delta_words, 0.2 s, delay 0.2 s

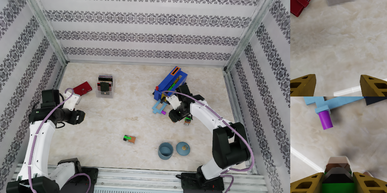R 173 872 427, -16 96 22, 81 0 59, 30. L -326 771 385, 15 87 48, 95 0 -30, 50. Camera 954, 1 85 53, 100 -1 0

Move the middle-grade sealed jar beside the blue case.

R right 12 up 9 away 65 tipaway 5 cw 39 tipleft 2 close 30 L right 0 close 1
